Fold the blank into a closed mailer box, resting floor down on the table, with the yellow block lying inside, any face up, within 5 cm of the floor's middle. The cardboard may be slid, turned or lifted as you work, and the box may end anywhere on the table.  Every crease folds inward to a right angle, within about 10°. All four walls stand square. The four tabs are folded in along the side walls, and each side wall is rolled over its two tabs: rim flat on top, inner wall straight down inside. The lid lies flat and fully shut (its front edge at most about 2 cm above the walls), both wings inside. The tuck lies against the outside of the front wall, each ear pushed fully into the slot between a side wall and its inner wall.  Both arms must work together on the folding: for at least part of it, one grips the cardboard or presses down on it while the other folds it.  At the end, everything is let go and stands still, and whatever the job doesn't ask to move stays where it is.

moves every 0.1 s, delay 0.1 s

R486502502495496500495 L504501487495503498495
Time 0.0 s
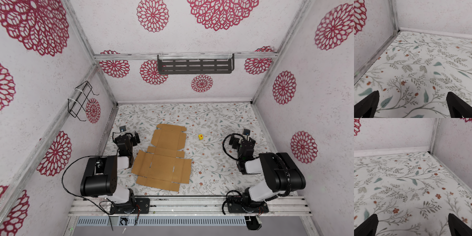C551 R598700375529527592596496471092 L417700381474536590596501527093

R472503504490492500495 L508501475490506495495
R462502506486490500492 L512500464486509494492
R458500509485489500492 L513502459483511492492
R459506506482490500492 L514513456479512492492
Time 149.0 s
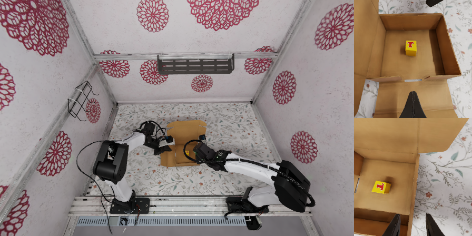C551 R531702346487579560598502518034 L487708353575566497498498400000

R486491497505473508500 L502498501
R486493494505472507500 L502498501
R486493493506471507500 L502498501
R486494493506470507500 L502498502
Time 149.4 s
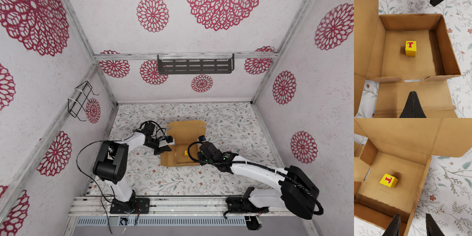C551 R530701345472577557592505539034 L487708353575566497497498400000

R486493492506470507500 L501498502
R485491492506470508500
R485491491506470508500
R486491490507470508500
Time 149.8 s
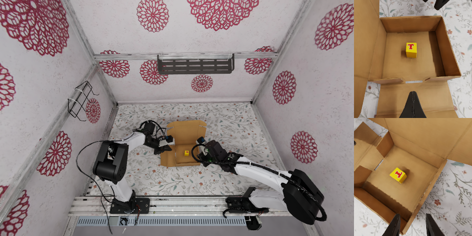C551 R529702344458575551580506559034 L488707353576565497497499400000

R486491489507469508500
R486491488507469508500
R486490488507469509500
R487492487507469509500 L500502499
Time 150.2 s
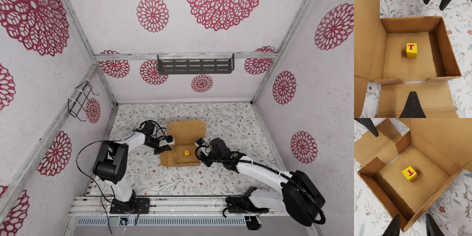C551 R528701342445572541564506576034 L488707354576565497497500400000

R488493486506469508500 L500502499
R488495485506469508500 L500502499
R488493485506469508500 L500502499
R488491485506469509500 L500502499
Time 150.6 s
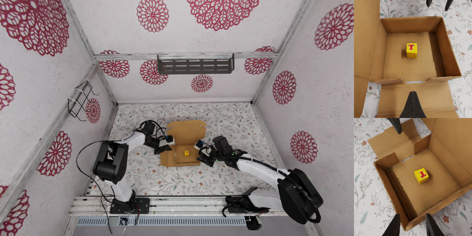C551 R527702340434569529544505589034 L488707354576565497497500400000

R488489486506469509500 L500502499
R489488486505469509500 L500502499
R491489485505469509500 L500502499
R492489483504469509500 L500502499
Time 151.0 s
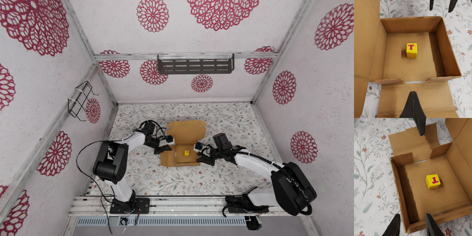C551 R525702339427567514521502598034 L488707354576565497497500400000

R494490484503477508500 L500502499
R495491485502484508500 L500502499
R497491487500490507500 L500502499
R497492491500493507500
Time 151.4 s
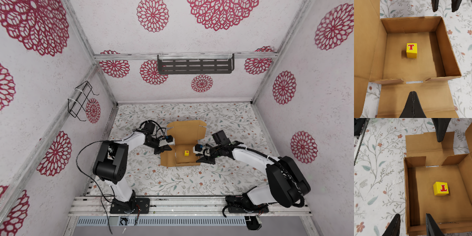C551 R524701337424565503503499600034 L488707354576565497497500400000

R497492493499494507500
R497491494499495507500
R497492494499496507500
R497492495499496506500
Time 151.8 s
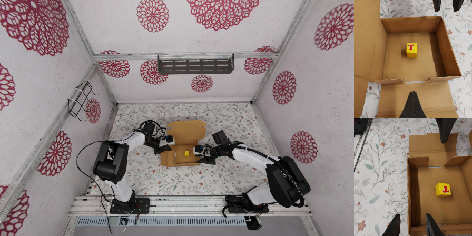C551 R524701336424565501500499600034 L488707354576565497497500400000

R497492495498497506500
R497492495498497506500
R497492495498497506500
R497491495499497506500
R496491495499497506500
R497492495499497506500
R497493496499497506500
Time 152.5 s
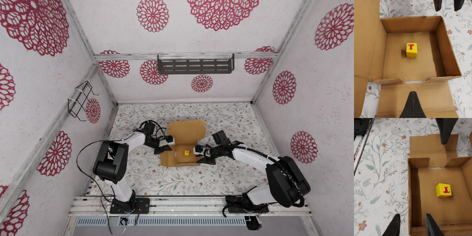C551 R524701336423564501500499600034 L488707354576565497497500400000

R497493496499497505500
R497493496499497505500
R497493496499497505500
R497493496499497505500
R497493496499497505500
R498494496499497505500
R498494497499498505500
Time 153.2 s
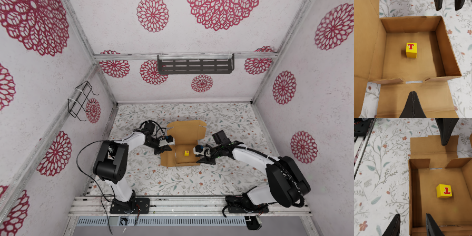C551 R524701335423563500499500600035 L488707353576565497497499400000

R498495497500498504500
R498496497500498503500
R498496497500498503500
R498496497500498503500
R498496498500498503500
R498496498500498503500
R498496497500498503500
R498496497500498503500
R498496497500499503500
R498496498500499503500
R498496497499499503500
R493505497500498503500 L498498499496493500532
R488514496500498503500 L496495497493486500532
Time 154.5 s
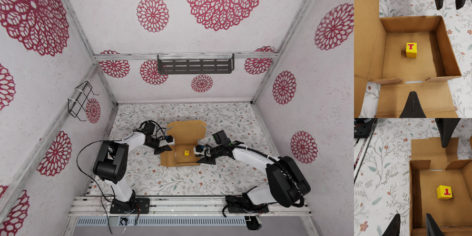C551 R524700335422563499499499600035 L488707353576565497497499400006

R483522496500498503500 L494492496490480500520
R481528494 L493485500492477500500
R481527496 L493481505493475500500
R481526499 L493483506492475501500
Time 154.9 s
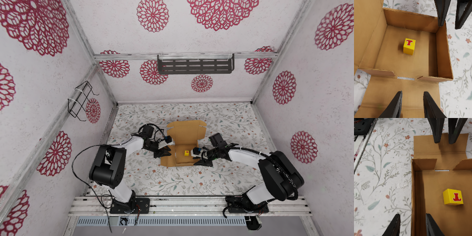C551 R520707334422562496496501600035 L486707350576565501514486402031

R487516502502501502500 L492486506491474501500
R492507503502501502500 L492487505491474502500
R498504501501502501495 L491487505491473502500
R500504499500501500495 L491486505492473502500
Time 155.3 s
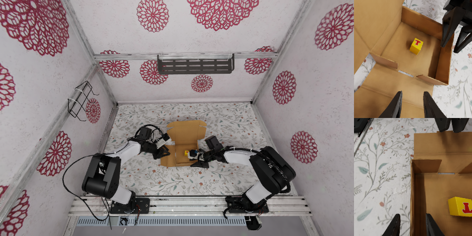C551 R516712334421561497496500600034 L484705349574566512537475411031

R500504498500501500492 L492486505492474501500
R500504497500501500492 L492487504491474501500
R500504497499501500492 L491487504491474501500
R500504497499500500492 L491488503491473502500
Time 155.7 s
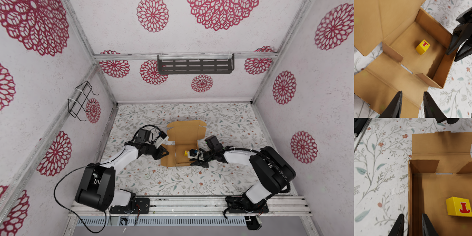C551 R516711335421561498497499600023 L482702348569569521557465425031

R501504496499500500492 L490488502491473502500
R501504496500500500492 L489489501490473502500
R500504496500500500493 L487490500489473502500
R500504496500500500494 L487491499489472502500
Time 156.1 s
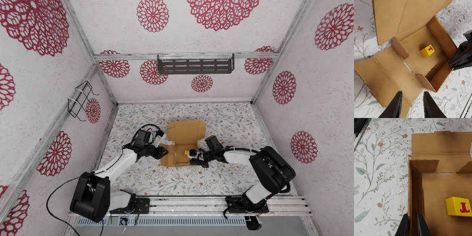C551 R516712335421561498497499600012 L481699347563572528572458445031

R501504496500500500495 L487490499489472503500
R501504496500500500495 L487489499490472503500
R501504496500500500495 L489490502494479502500
R501504496 L490486504496480502500
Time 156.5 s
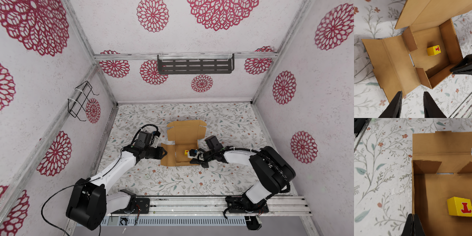C551 R516712335421561498497499600002 L478699345555578531583453470031

R501504496 L490483506496480502500
R501504497 L492482506498482502500
R501504497500500500506 L492480507498481501500
R501504497 L491481505497480502500
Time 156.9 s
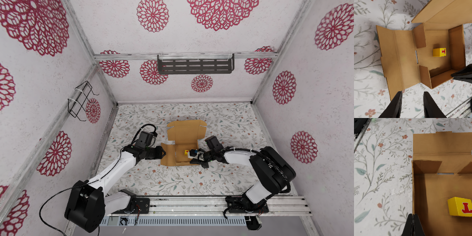C551 R515712335420560499498499600002 L477699344549581532587453488031

R501504497 L491481505498482502500
R501504497 L493482506501487502500
R501504497 L494484507504492501500
R501504497 L495485507505495501500
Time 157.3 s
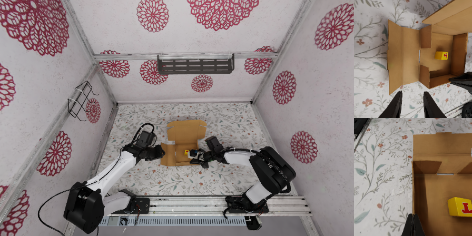C551 R515712335420560499498499600002 L476697343544584532588453503031

R501504497 L496485508506497501500
R501504497 L497485508506497501500
R501504497 L497485509507497501500
R501504497 L497485509507498502500
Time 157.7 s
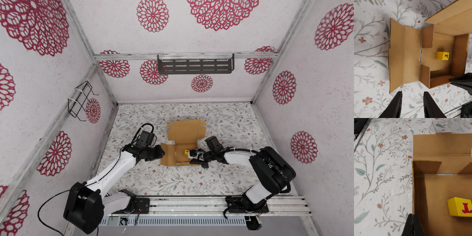C551 R515712335420560499498498600002 L476698343543584532588453505031

R501504497 L497485509507498502500
R501504497 L497485509507498501500
R501504497 L497485508507498501500
R501504497 L498485508507498501500
R501504497 L497485508507498501500
R501504497 L498485508507498501500
R500503492498501499500 L495490508510498504500
R499503488 L492495508514496506500
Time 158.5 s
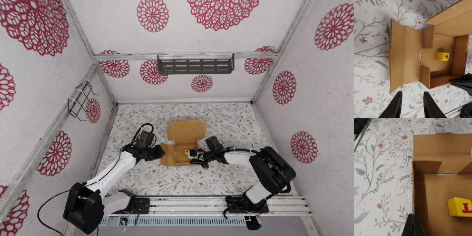C551 R515712335420560499498498600002 L475697343543584533588453506031

R499503484498502498500 L489500508517495507500
R498503480497503498500 L487503509518494508500
R500503484496502498500 L490497513516495506500
R501503490496502498500 L491494515516495505500
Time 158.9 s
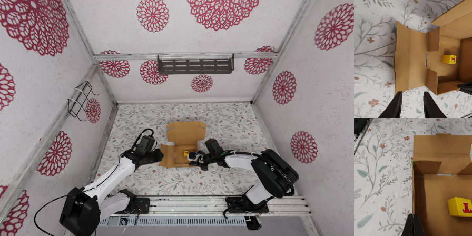C551 R514712332420559502499496600002 L473701341538584540591458503031

R502503495496502498500 L492493516516495505500
R503503496496502498500 L491495513516495505500
R503503495496502498500 L493492513514495504500
R503503495496501498500 L493491513514495504500
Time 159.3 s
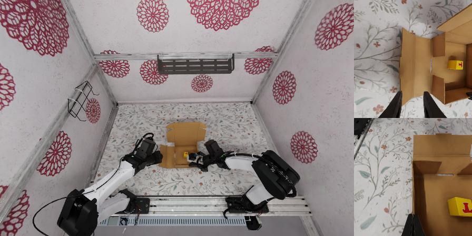C551 R514712331420559502499496600002 L471704342533582546592462502031

R503503495496501498500 L494491514514495504500
R503503495496501498500 L493494512515495504500
R503503495496501498500 L492493512514495504500
R503503495496501498500 L493490512513495503500
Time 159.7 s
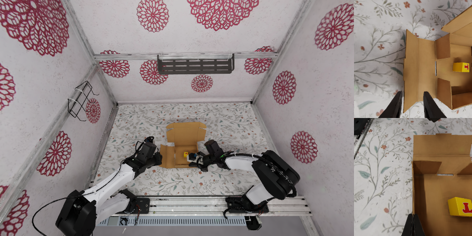C551 R514712331420559502500496600002 L470706342530580552594465501031

R503503495496501498500 L495486514511496501500
R503503495496501498500 L497485513510496501500
R503503496496501498500 L497486511508497501500
R503503496497501498500 L497487510508497501500
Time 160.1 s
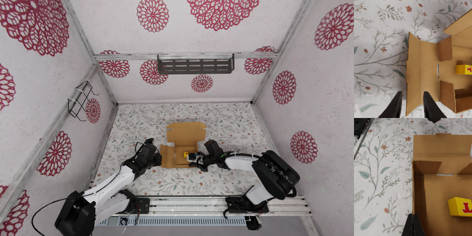C551 R514712331420559502500497600002 L470706343528579555594466501031

R503503496497500498500 L497487510507497501500
R503503496497500498500 L497487510507497500500
R503503496 L497487510507497500500
R503502496 L497487510507497500500
R503502497 L497487509507497500500
R502502497 L498487509507497500500
R502502497 L498488509507497501500
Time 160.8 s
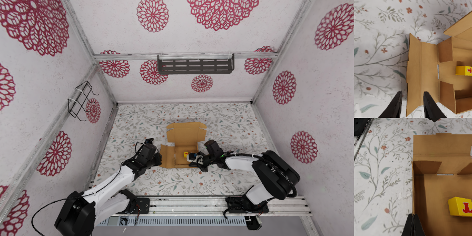C551 R514712331420559502500497600002 L469706343528578556594466501031

R502502497 L498490508506498501500
R502502497 L498490508506498501500
R502502497 L498490507505498500500
R502502497 L498491507505498500500
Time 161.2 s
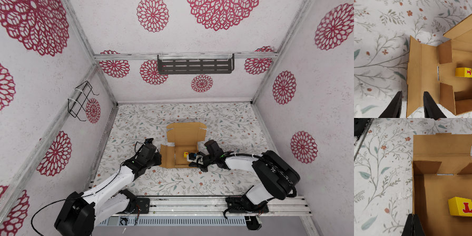C551 R514712331420560502501497600002 L469705343527578557594466501031

R502502497 L499491507505498500500
R502502498 L499491507505498500500
R502502498 L498491507505498500500
R501502499 L498491507505498500500
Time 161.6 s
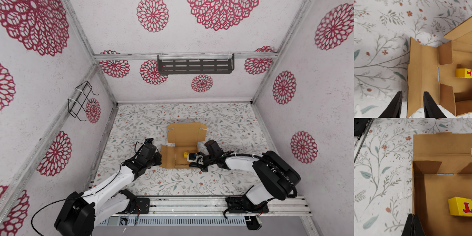C551 R514712330420560502501498600002 L469705343527578557594466501031

R501502499 L498491506505498500500
R501502499 L498491506505498500500
R501501499 L498491506505498500500
R501502499 L498492506505498501500
R501501499 L498492506505498501500
R501502499 L499493505504499500500
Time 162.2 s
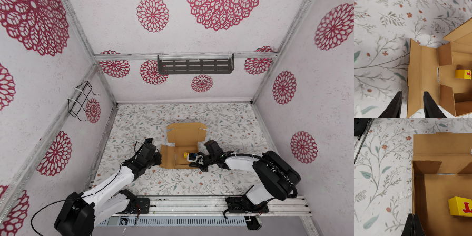C551 R514712330420560501501499600002 L469705344527577558594466501031

L499493505503499500500
R501502499 L499494504503499500500
L500494504503499500500
R501502499 L500494504503499500500
L499494504503499500500
L499494504503499500500
L499494504503499500500
L499494504503499500500
L499494504503499500500
L499494504503499500500
L500495504
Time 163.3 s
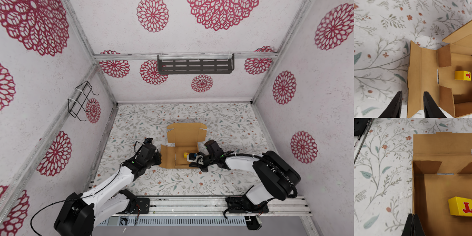C551 R514712330420560501501499600002 L469704344526576559594466501031

L500497503
L500498502
L500498502
L500498501
R500501500 L501509500
R500500500 L502518499
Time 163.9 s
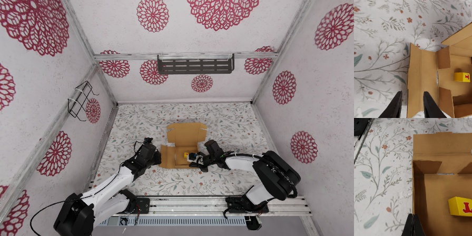C551 R514712330420560501501499600002 L469704345526575560594466501031

L502521498
L503522499
L504517502
L504515503
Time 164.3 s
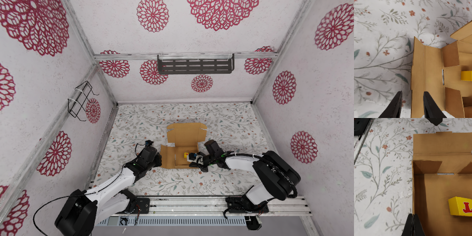C551 R514712330420560501500499600002 L469710344526576560594467501031

L503511502
L503508502
L503508501
L502511500
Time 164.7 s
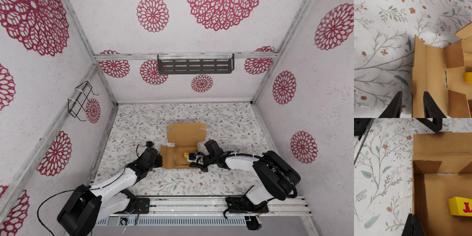C551 R514712330420561501500499600002 L470712345526575561594466501031

L501514499
L501513499
L501511499
L501507499
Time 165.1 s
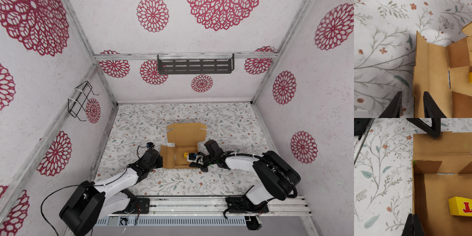C551 R514712330420561501500499600002 L470715345526575561594466501031

L501504500
L500504499
L500505498
L500505498
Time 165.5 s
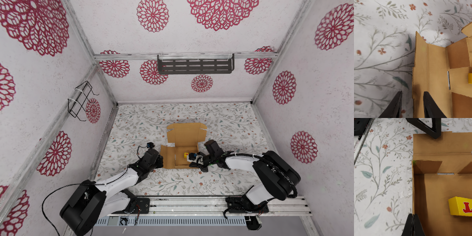C551 R514712330420561501500499600002 L470715345527574562594466501031

L499505498
L499506498
L499506498
L499506498
L499506497
L499505497
L499505497
L499504498
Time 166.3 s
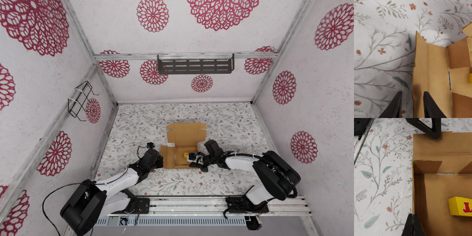C551 R514712330420561501500499600002 L470716345527574562594466501031

L499505498
R500500500 L500505498
L499505498
L499505498
L504505498
L508505498
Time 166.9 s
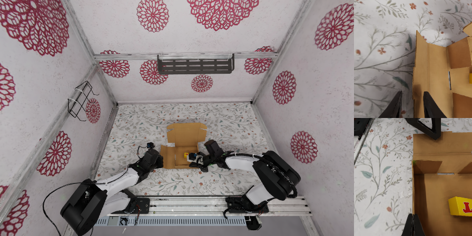C551 R514712330420561501500499600002 L471716345527574561594466501031

L512504498
L513501501
L510498503
L506494506
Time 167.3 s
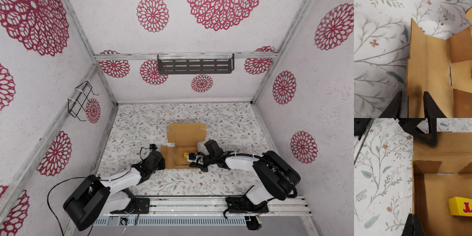C551 R514712330420561501500499600002 L473719343526576559595468500031

L505491507502498499500
L506490506
L508488506
L508489504
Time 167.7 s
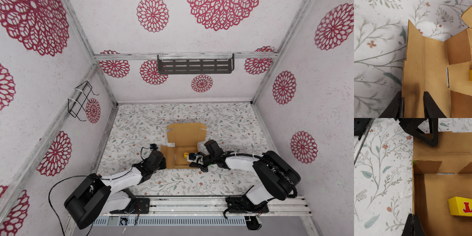C551 R514712330420561501500499600002 L474718344526575560594467501031

L508490503
L507492501
L508492501
L508492501
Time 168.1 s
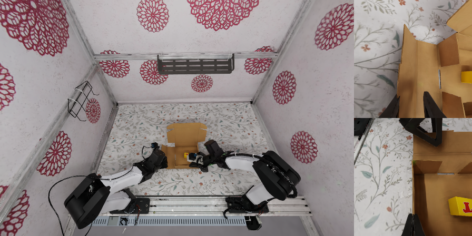C551 R514712330420561501500499600002 L477715344526574561594466501031

L503495501499499500495
L498499501499499499495
L496501500499499499494
L495502499
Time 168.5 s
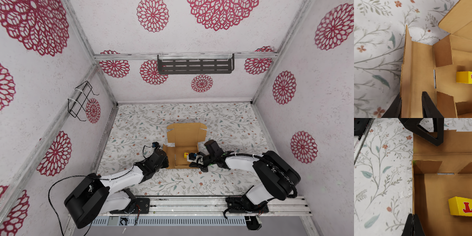C551 R514712330420561501500499600002 L478714344527574561594466501027

L492503499499500498500
L492503499
L496502499500501498495
L500500499500502499495
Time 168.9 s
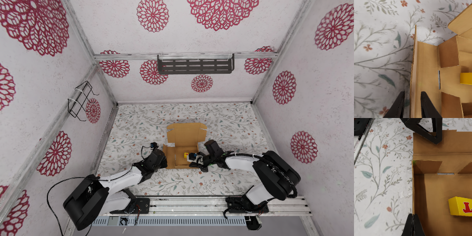C551 R514712330420561501500499600002 L476715344527574561593464503023

L501500500500502499492
L500499500500502499492
L500499500500501500492
L499500500500501500494
